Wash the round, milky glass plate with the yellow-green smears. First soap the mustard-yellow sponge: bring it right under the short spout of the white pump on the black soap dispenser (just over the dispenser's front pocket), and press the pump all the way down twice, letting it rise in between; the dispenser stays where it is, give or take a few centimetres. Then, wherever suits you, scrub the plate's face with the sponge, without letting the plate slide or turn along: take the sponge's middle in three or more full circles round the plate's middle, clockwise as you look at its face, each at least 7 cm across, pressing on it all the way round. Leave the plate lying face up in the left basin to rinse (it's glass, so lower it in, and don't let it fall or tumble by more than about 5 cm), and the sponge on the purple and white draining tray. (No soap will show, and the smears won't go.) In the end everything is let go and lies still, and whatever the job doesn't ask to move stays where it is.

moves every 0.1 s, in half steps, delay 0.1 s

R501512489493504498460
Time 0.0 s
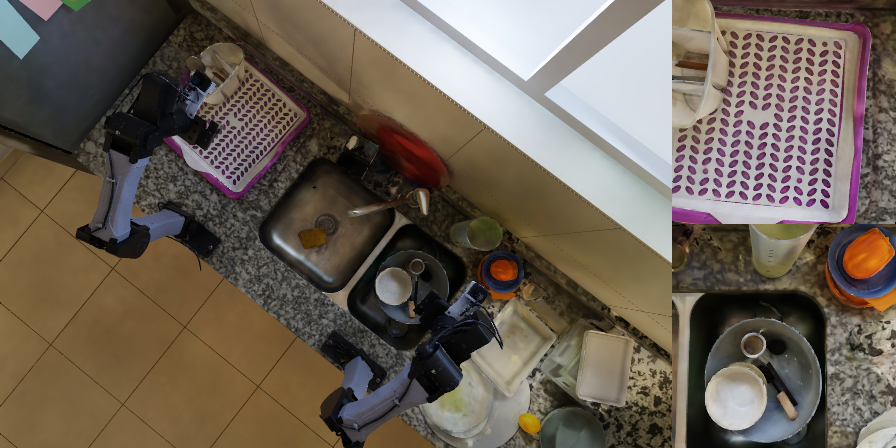C586 R563760221530588536579499439092 L422758330530587539581499441092

R502526477485510497460
R502548456471518494460
R503558439460524487475
R503574418449532481484
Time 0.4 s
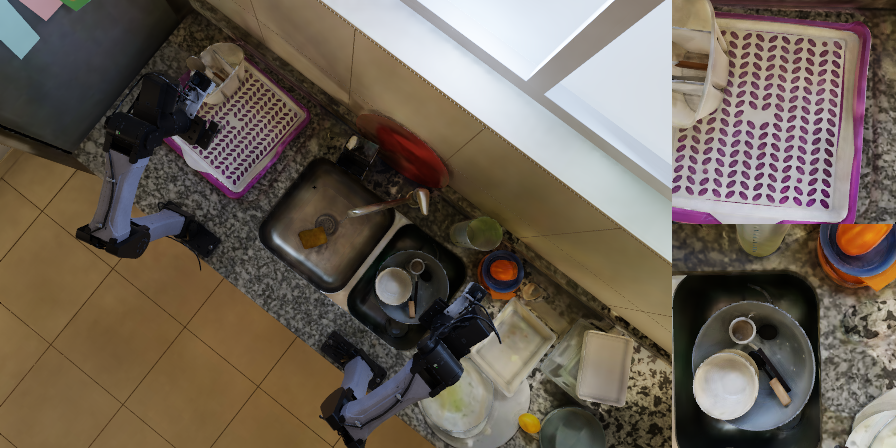C586 R563767218529592526577494436038 L422758330530587539581499441092

R507580401441540475500
R512584392434546470500
R516584388430548468500
R521580387429548464500
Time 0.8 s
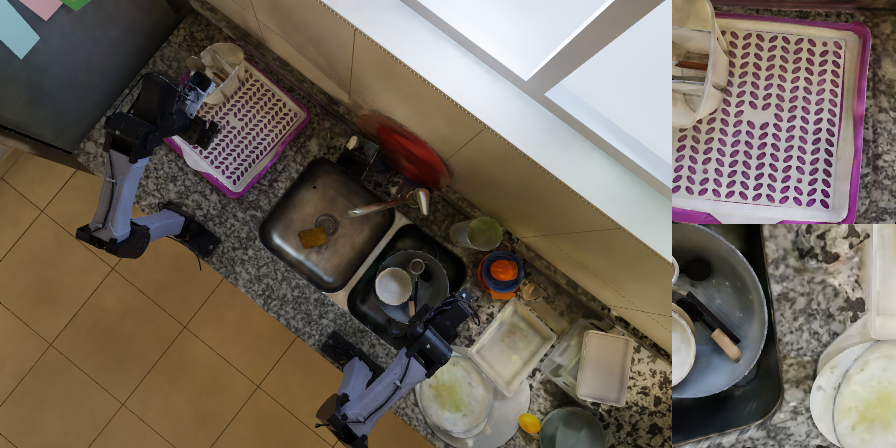C586 R561784204534594491566469432028 L421758330530587539581499441092

R521580387426546464500
R524578400433542465500
R525576412438536469500
R526564432455526470500
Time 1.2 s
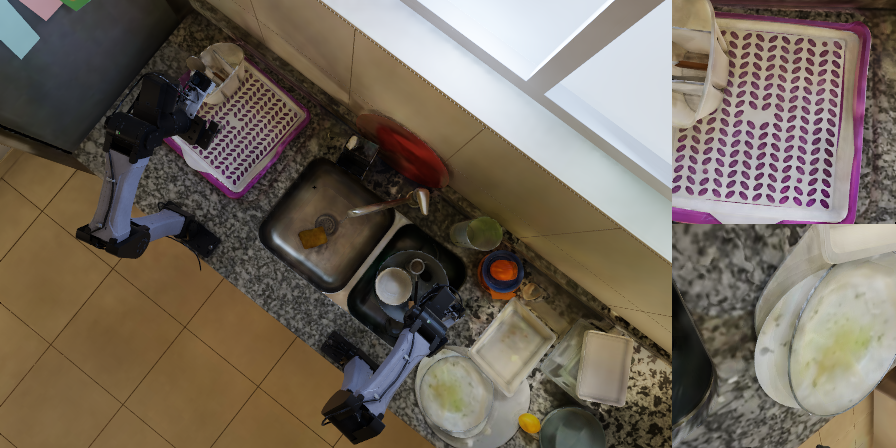C586 R562804187536578448547437438028 L421758330529587539581499441092

R528558447466518474500
R528548459478512477500
R528540468481510482500
R522526476484506485500
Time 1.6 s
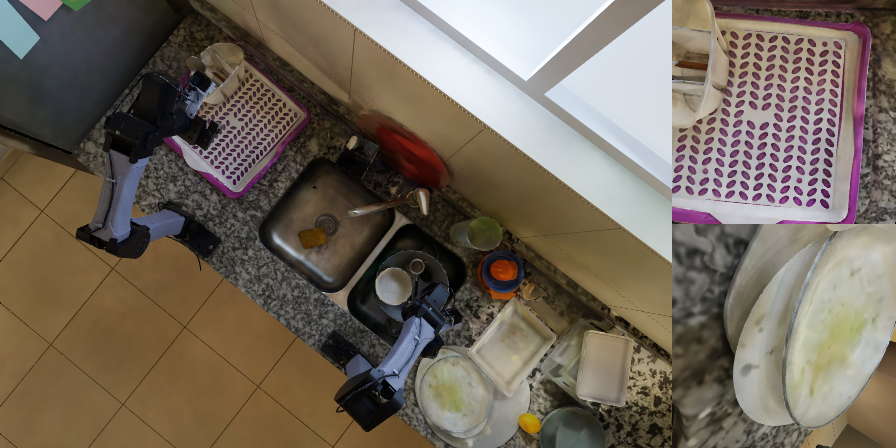C586 R563814182536569437539428443028 L421758330529587539581499441092

R517516480487504488500
R511502482488502489500
R508494482488502492500
R504490483488500495500
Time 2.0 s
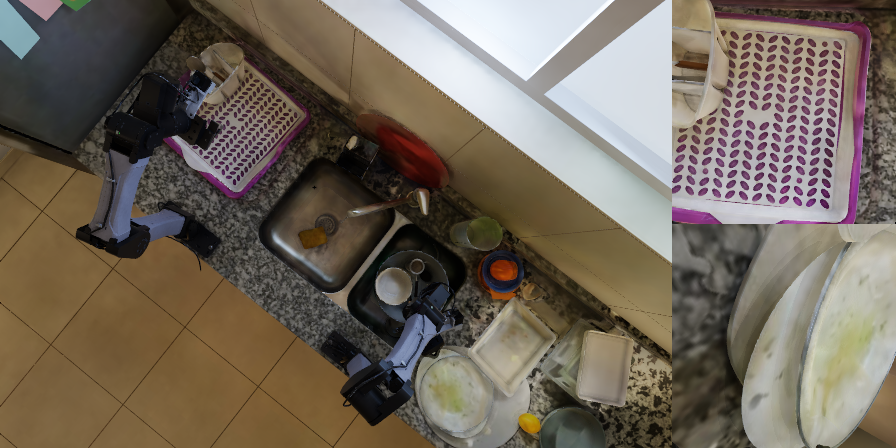C586 R566818181538567436534425443028 L421758330529587539581499441092

R501490480486500496500
R499488480487500498500
R497488479486500499500
R499488480486500499500
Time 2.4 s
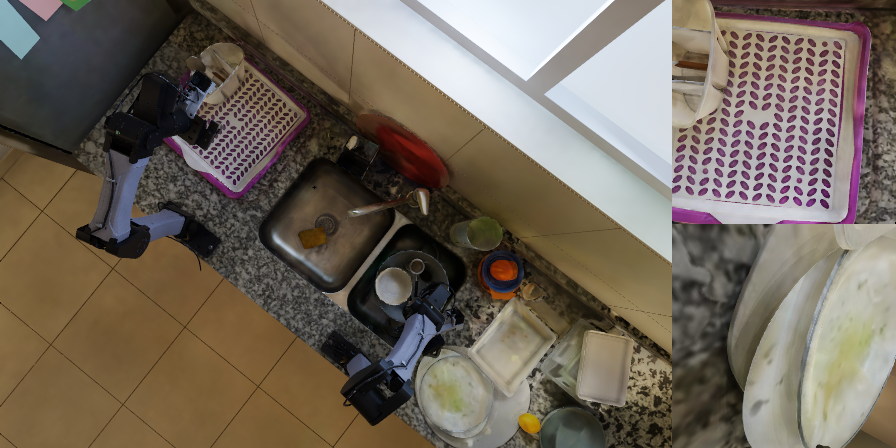C586 R566819181539566436533425443028 L421758330529587539581499441092

R499488480486500499500
R499488480486500499500
R499488480486500499500
R499488480486500499500
R496490480487502501500
R496492483490502501500
R494494487493500504500
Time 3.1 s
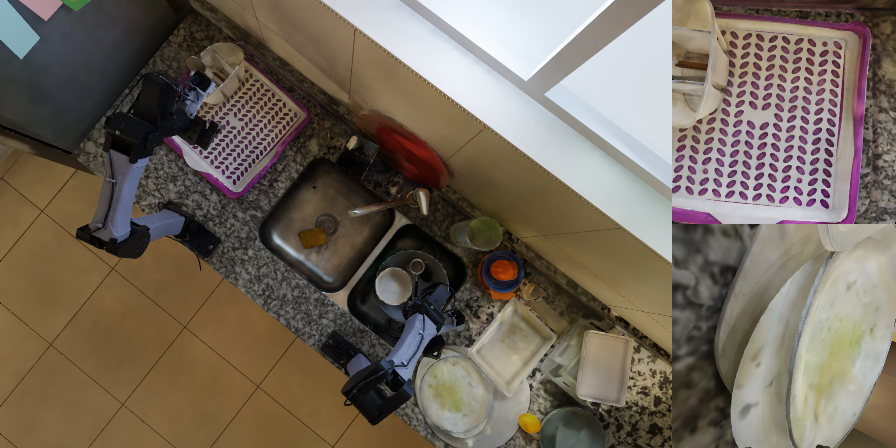C586 R567818180540564434532423445028 L421758330529587539581499441092

R492496488493500504500
R492496491494500505500
R492496491495500504500
R492496491495500504500
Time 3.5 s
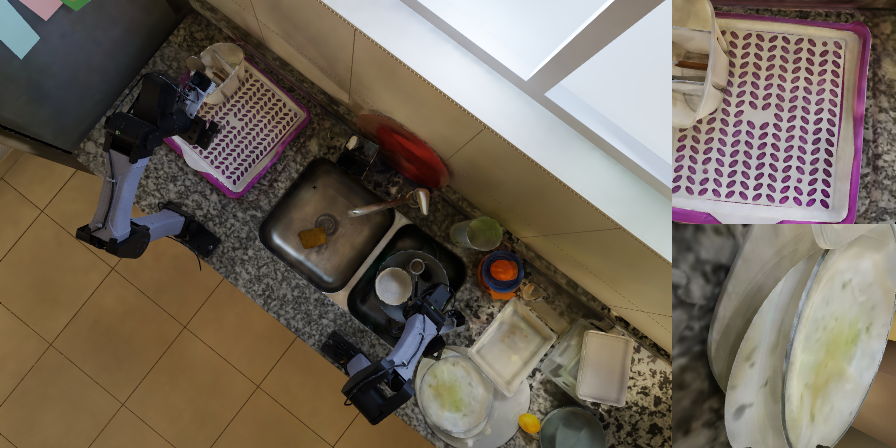C586 R567818180540563433531422446028 L421758330529587539581499441092

R492496491495500504500
R493496492495500504500
R493496492495500504500
R493496492495500504500
R493496492495500504500
R492496494495500504500
R492496494495500504500
R493496492
R495496494
R495496494
R498500491
R499502487
R506508479
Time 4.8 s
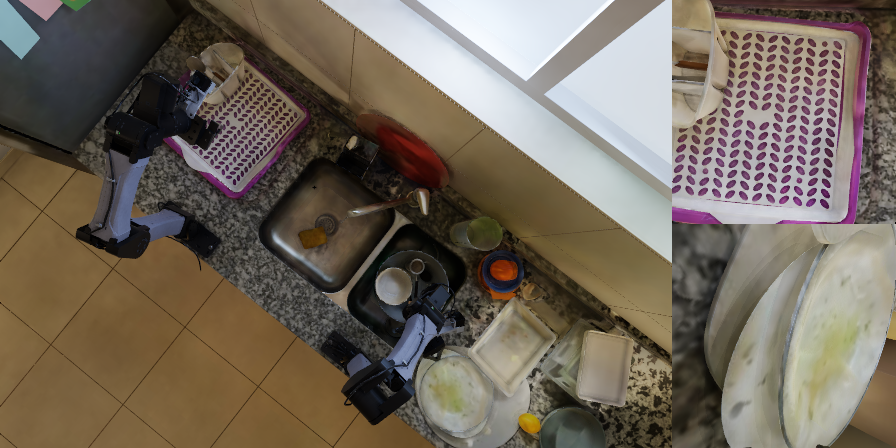C586 R567818179539562433531422446028 L421758330529587539581499441092

R513512478
R521514479499496498500
R528516481499494496500
R528514484500494494500
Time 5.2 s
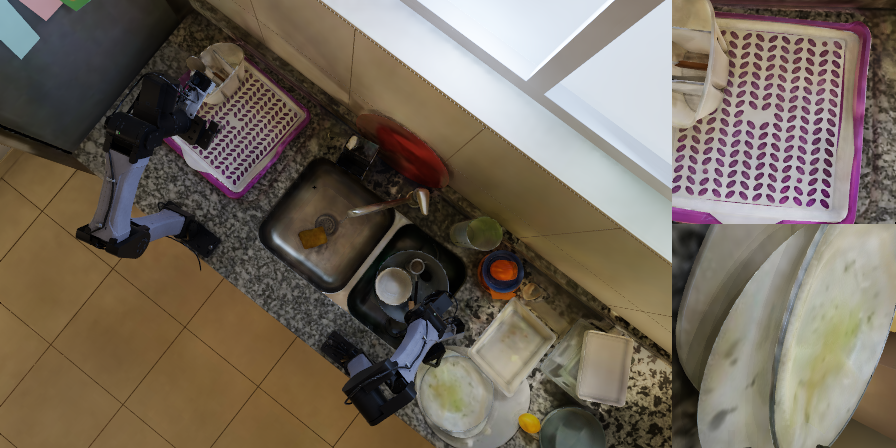C586 R567821173536561430533421448028 L421758330529587539581499441092

R529512488500494494500
R529510494502494493500
R527508498501494492500
R523504499502494493500
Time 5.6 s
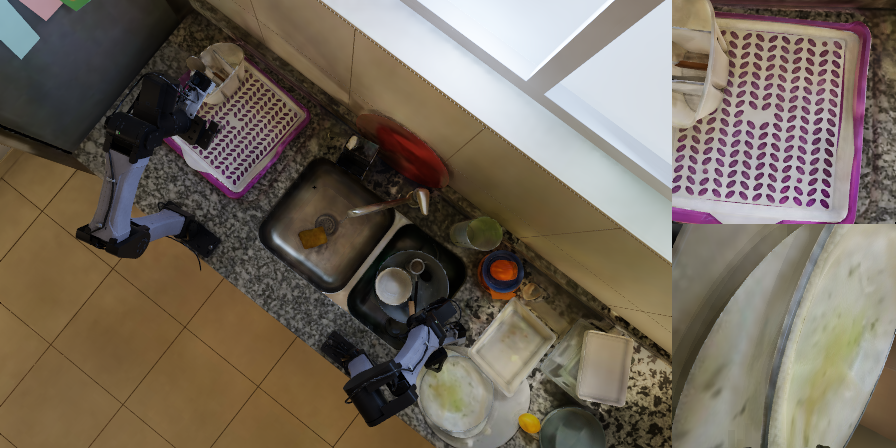C586 R569823170536560429532420449028 L421758330529587539581499441092

R520502501500494494500
R518500503502496496500
R515498505502496496500
R512498505502496496500
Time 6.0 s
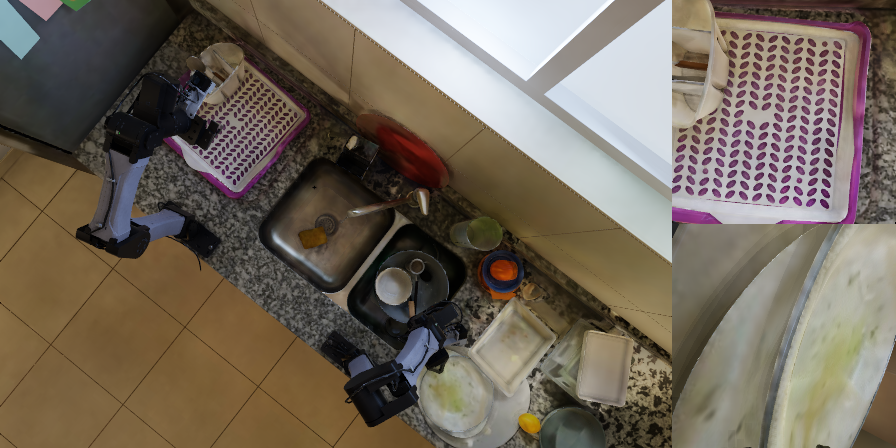C586 R570824169538560429532420449028 L421758330529587539581499441092

R511498506
R510498505
R510498505
R508498506
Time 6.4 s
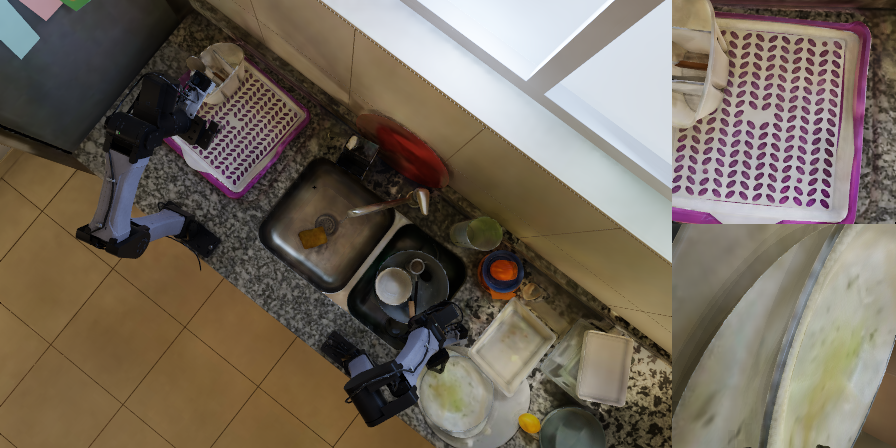C586 R570824169538560429532420450028 L421758330529587539581499441092

R508498506
R508498506
R508498506
R508498506
R507498505
R507498505
R505498503
R505496503
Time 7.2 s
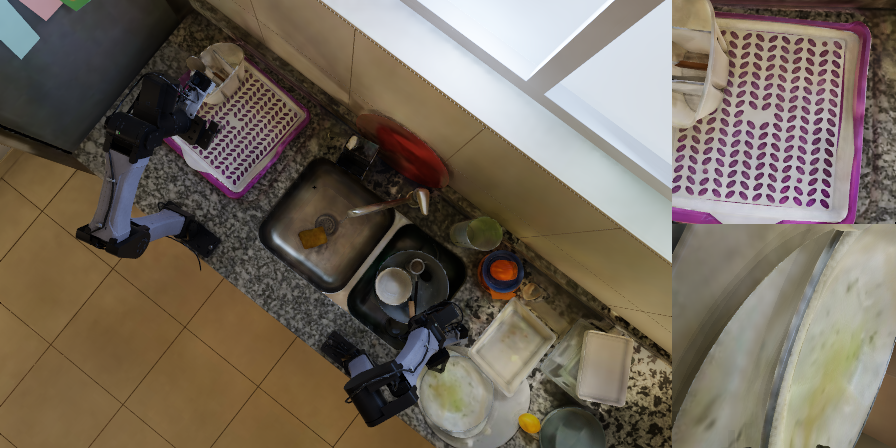C586 R571824169539560430532420450028 L421758330529587539581499441092

R505496503
R504496502
R504496502
R504496502
R504496502
R503496503
R503498503
R503498503
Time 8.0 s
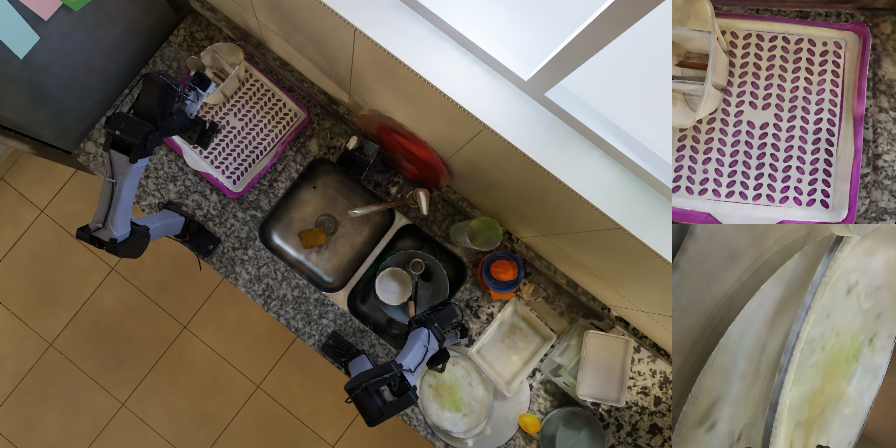C586 R571824169539560430532420450028 L421758330529587539581499441092

R503498503
R501496502
R501498502498500494471
R501498502495502491471
R501498504491502489490
R497510508494502490500
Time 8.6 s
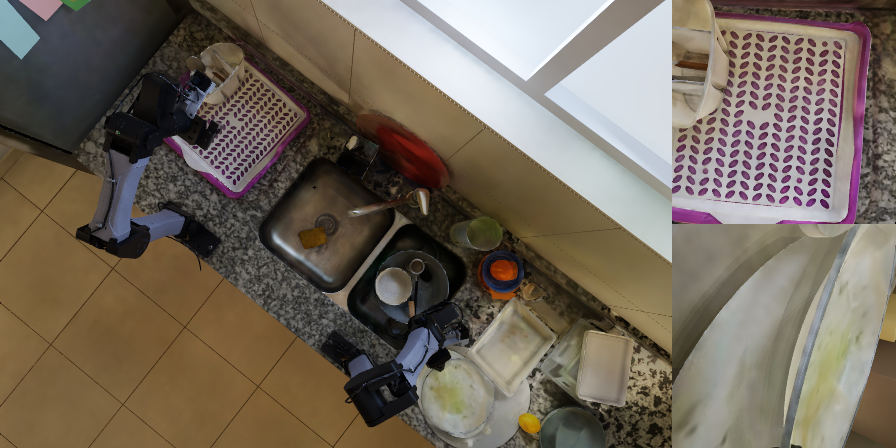C586 R572822168541555428529417453004 L421758330529587539581499441092

R494512511495500494500
R494510511496500495500
R493502504495500494497
R489494494491500492497
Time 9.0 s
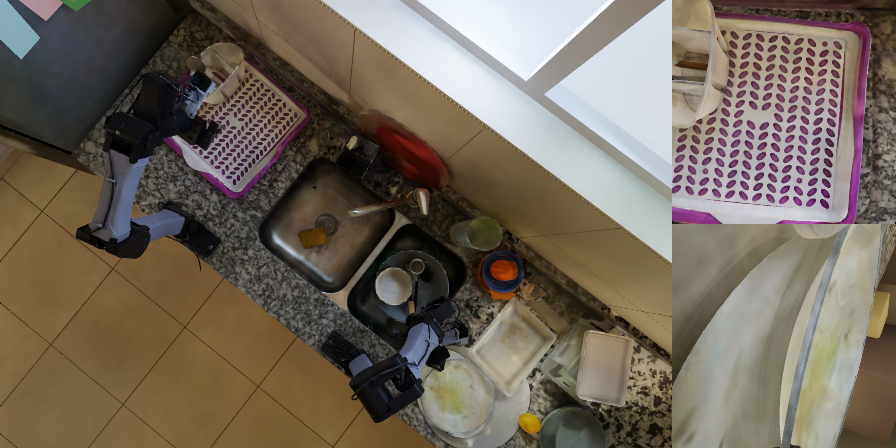C586 R572823169543550425526413457004 L421758330529587539581499441092

R485486486486498491497
R483478480481496487497
R487470482478496487497
R494462484478494484497
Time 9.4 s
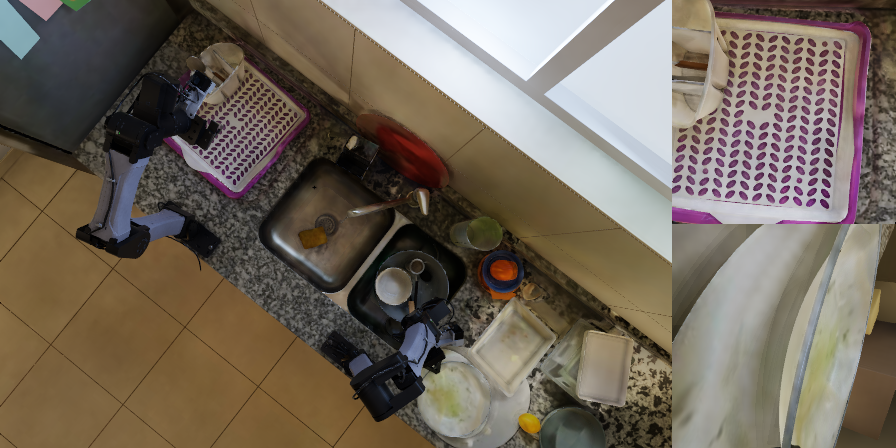C586 R569824166543547423526412461003 L421758330529587539581499441092

R502448487477494486497
R502436487474492488497
R502416487472492490497
R498400486472492492497
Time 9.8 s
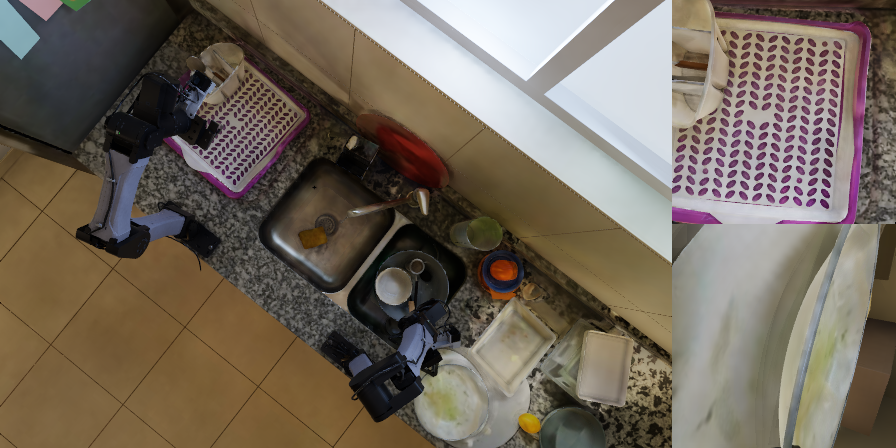C586 R567822165543544421525410464003 L421758330529587539581499441092

R497372487475492493497
R498350489477492491497
R499346533481476487497
R498356574484458485497
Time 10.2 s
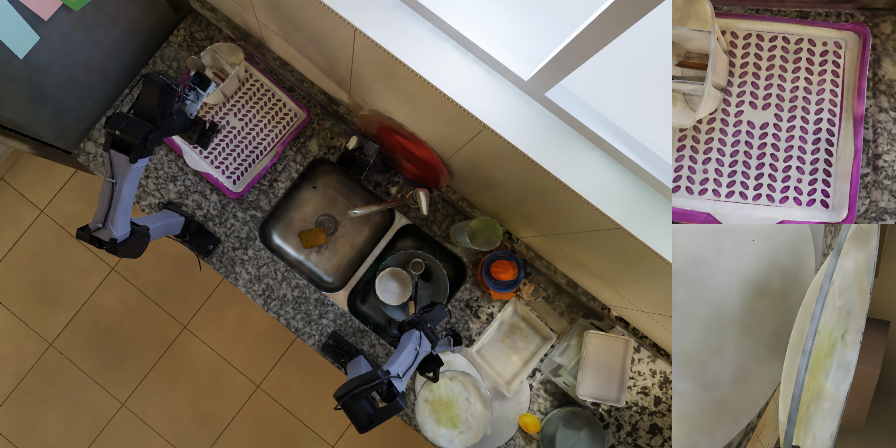C586 R566810164545542421524409465003 L421758330529587539581499441092

R494394624485438486497
R491424648490430485497
R477444647490428488497
R467456642488428489497
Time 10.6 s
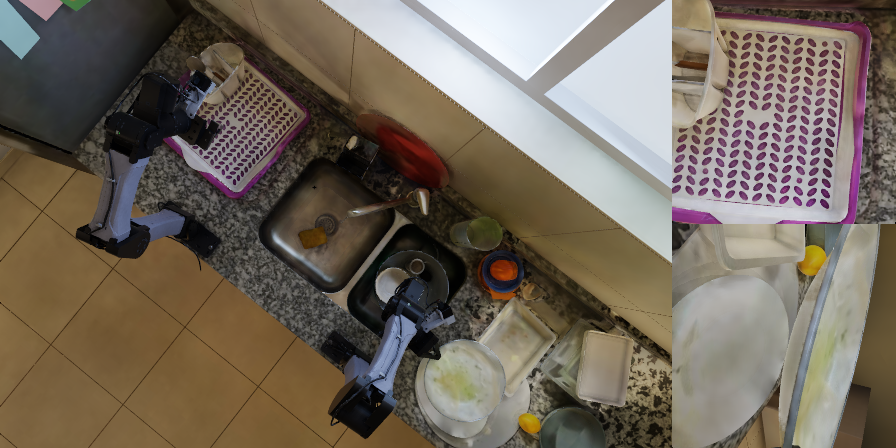C586 R564799185570541441531409473003 L421758330529587539581499441092

R450460628488430489497
R436462619491430489497
R421464608492430488497
R411466599494430487497
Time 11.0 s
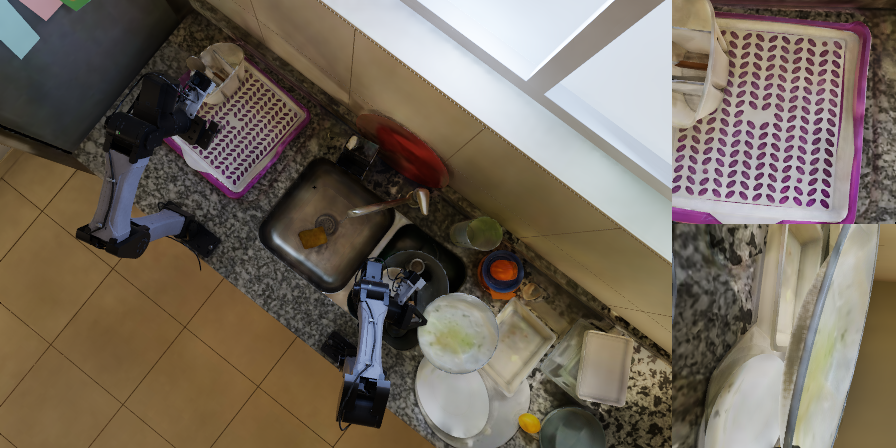C586 R555799207587540473538408487003 L421758330529587539581499441092

R399470585495430488497
R394472576495430488497
R387474559495430488497
R382478547497430487497
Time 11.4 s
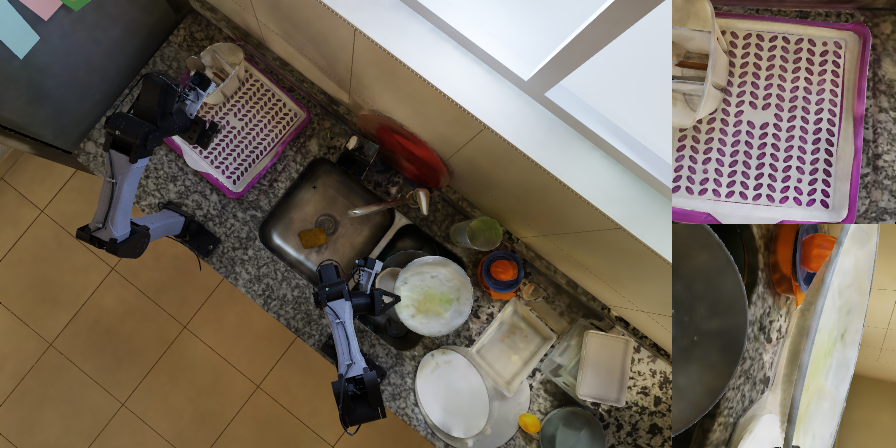C586 R537799222591540509540408502003 L421758330529587539581499441092

R377482532497430487497
R375486521497430487497
R376490504497430487497
R379494491498430486497
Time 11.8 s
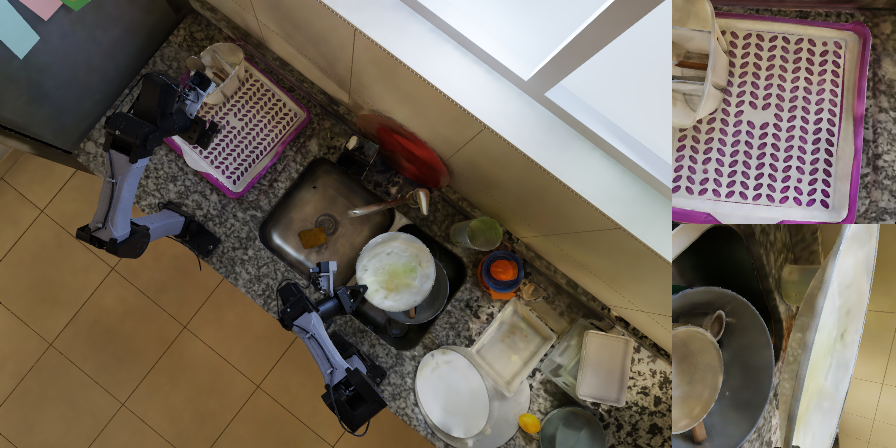C586 R515799228580539545536408516003 L421758330529587539581499441092

R381500476499432487497
R382504468501432489497
R384508455503432492497
R385512446505430493497
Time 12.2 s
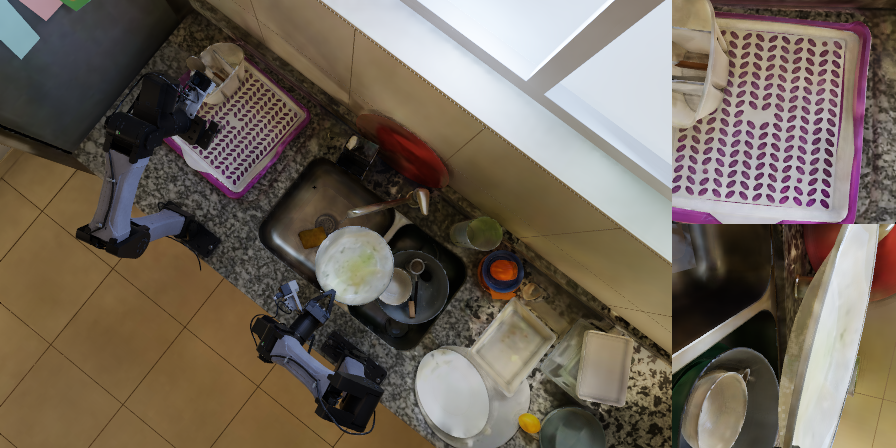C586 R491802223553539575523408531003 L421758330529587539581499441092

R393518434506432495497
R399522423506432498497
R416524422506438498497
R432524421506444498497
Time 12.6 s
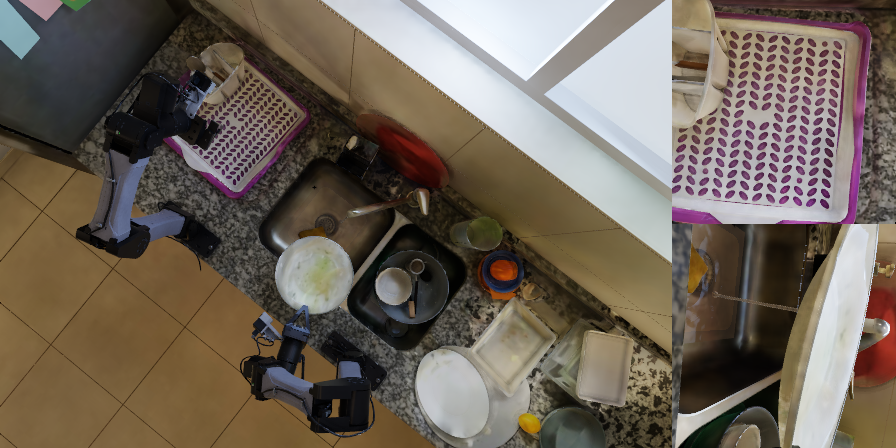C586 R475807213524539589511408537003 L421758330529587539581499441092

R448528434506456498497
R456532443507462499497
R470536462507474499497
R482540476507482499497
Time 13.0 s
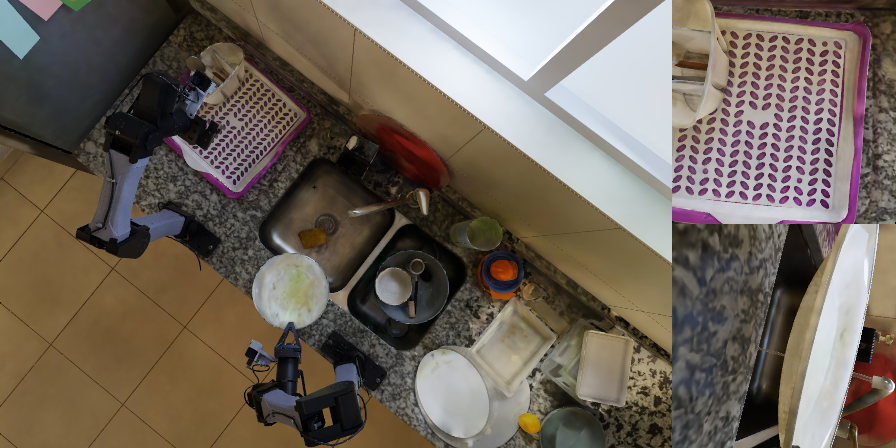C586 R466813201501539592501408539003 L421758330529587539581499441092

R492536491506490498497
R497530497507494496497
R502522499507494496497
R502518499508494493497
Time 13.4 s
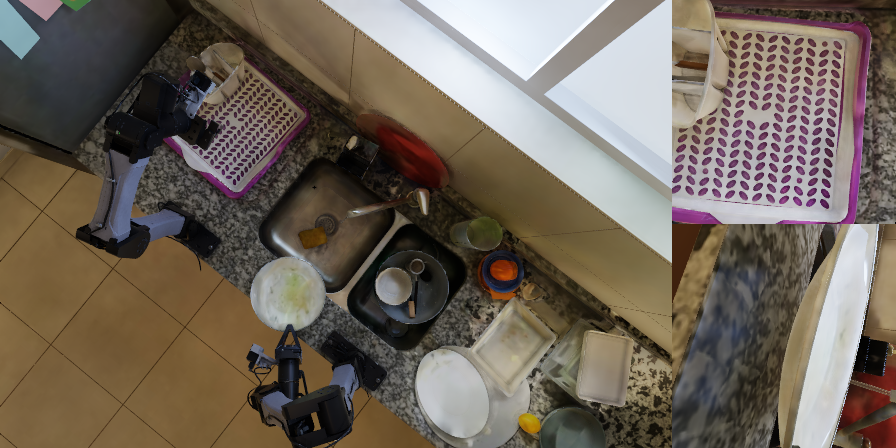C586 R465821200498539592500408539003 L421758330529587539581499441092

R506512500506496492497
R504508499506496492497
R506502500506496492497
R506494500508496491497
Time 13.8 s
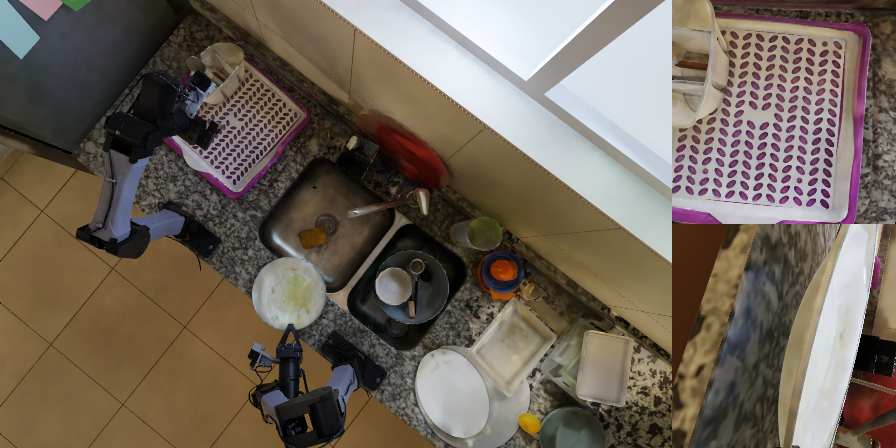C586 R466825199499540592501408540003 L421758330529587539581499441092

R506490500508494491497
R504488502509494492497
R504486502509494492497
R504486502509494492497
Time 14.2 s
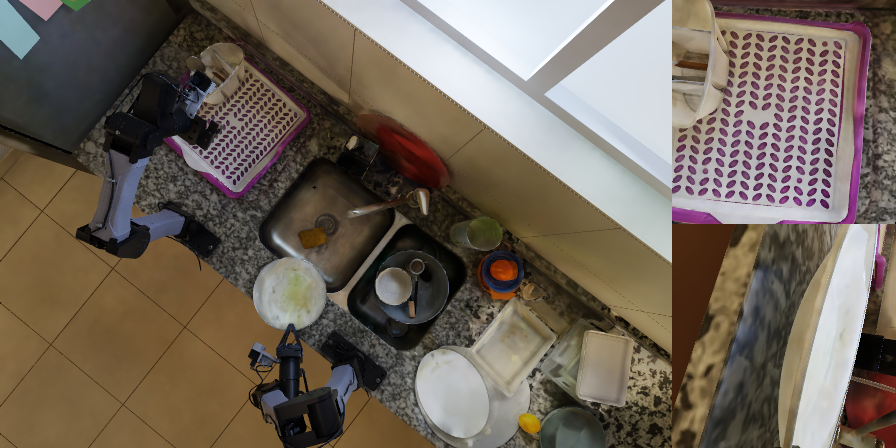C586 R466826199499541591501409541003 L421758330529587539581499441092

R504486502509494489497
R505486503509494489497
R504486502509494489497
R504486502509494489497
R505484503509494489497
R505484503509494489497
R505484503509494489497
R505484503509494489497
R505486503509494489497
R504486502509494489497
R505486503509494489497
R505486503509496489497
R507484505509496489497
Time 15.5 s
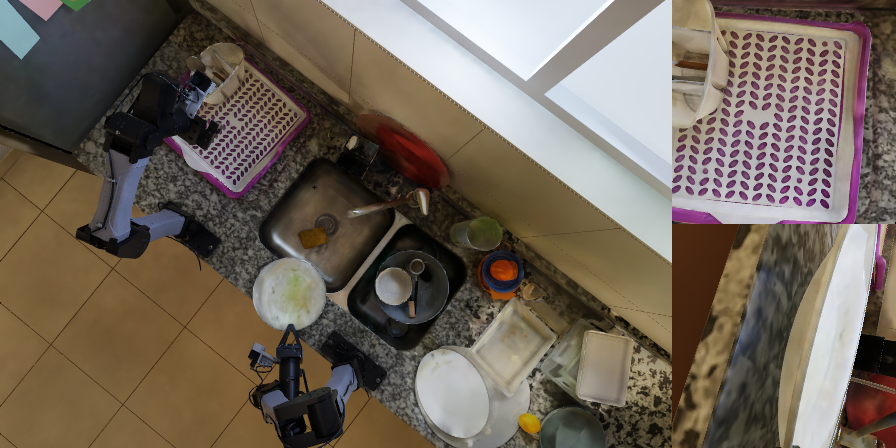C586 R466826199498541591501409541003 L421758330529587539581499441092

R507484505509496489497
R505484503509496492497
R505484503509496492497
R508490501503498492497
R514496498499502493497
R519504497495504494497
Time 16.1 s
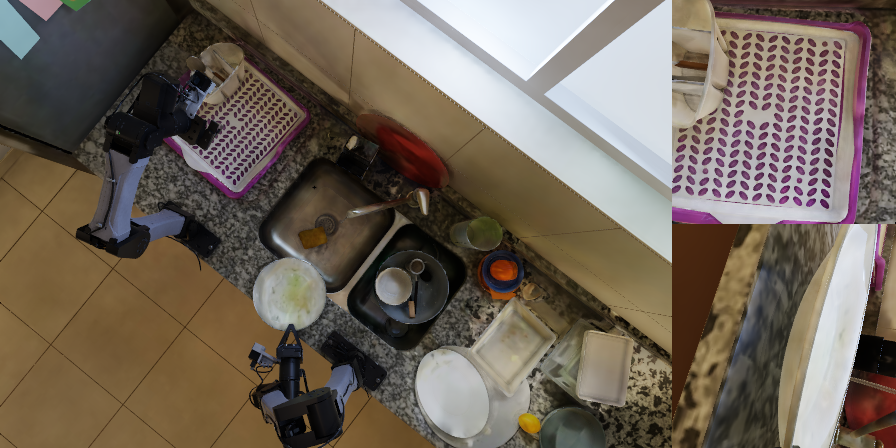C586 R466826199499541591500409541003 L421758330529587539581499441092

R522508494492506494497
R519510494493504495497
R518514493492506497497
R515512493490506498497
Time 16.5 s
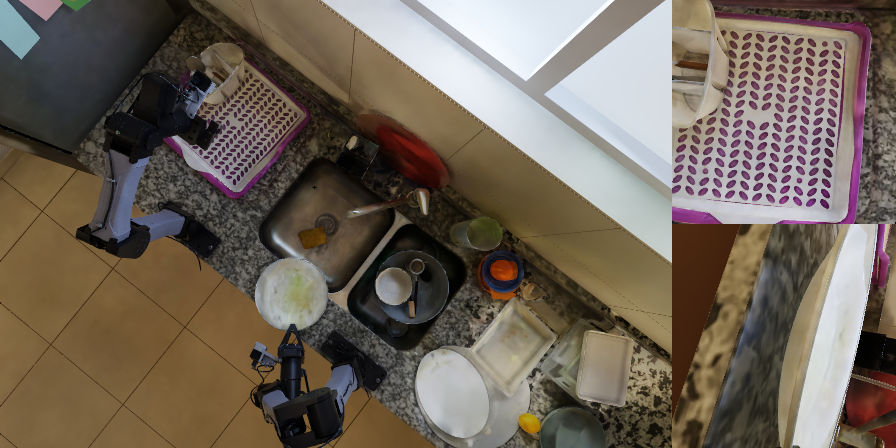C586 R467826199500542591499409542003 L421758330529587539581499441092

R513512494490506498497
R513512494490506498497
R512512492492506499497
R510512494492506499497
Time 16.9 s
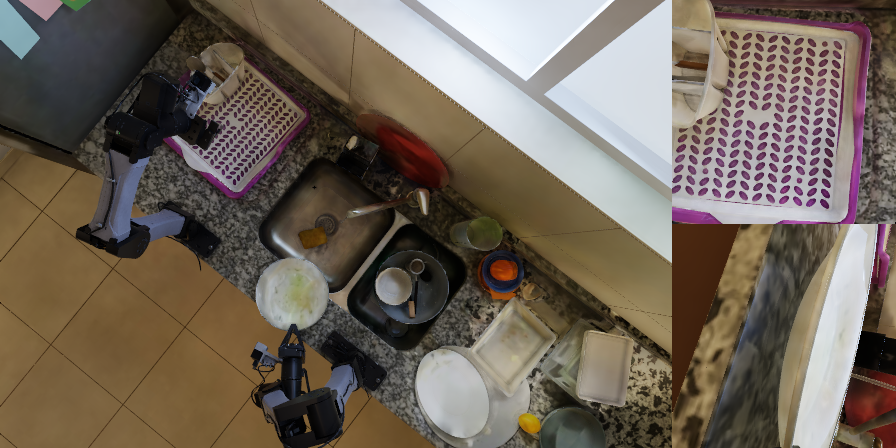C586 R467826199500541591498409541003 L421758330529587539581499441092

R510512494492506499497
R510512494492506499497
R510512494492506499497
R510512494490506501497
R510512494492506499497
R509512492492506499497
R508510493491506502497
R508510493491506502497
R506510492491506502497
R508510493491506502497
R506510492491506502497
R506510492491506502497
R508510493491506502497
R508510493491506502497
R506510492491506502497
R506510492491506502497
R508510493491506502497
R506510492491506502497
R508510493491506502497
R506510492491506502497
R508510493490506501523
R505508493489506502523
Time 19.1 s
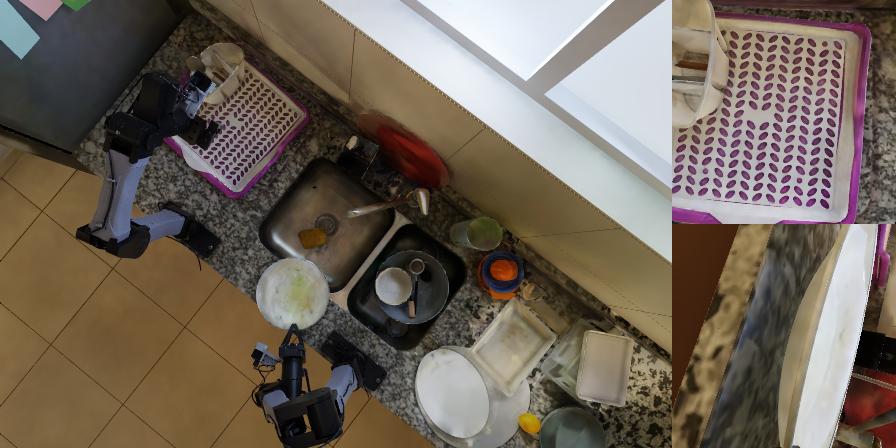C586 R468827199500542591498409542006 L421758330529587539581499441092

R505506493487506501517
R502502496487504501500
R502496487487504501500
R502492477487504501500
